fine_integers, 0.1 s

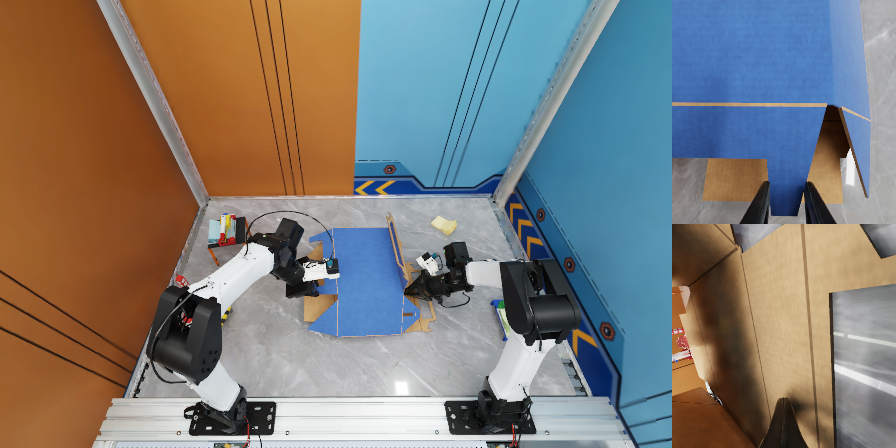R 328 -158 14, 13 75 -64, -7 -64 -76, 0. L 288 116 107, 3 -47 -88, -100 -5 -1, 25. Camera -135 49 875, 65 1 -76, 0 -100 -1
32795,-15788,1375,-22672,1541,-1141,0,28812,11598,10655,20033,-18997,5136,2530

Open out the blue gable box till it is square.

32309,-16374,319,-23136,1910,-888,0,28688,11573,10476,19919,-19167,5030,1508
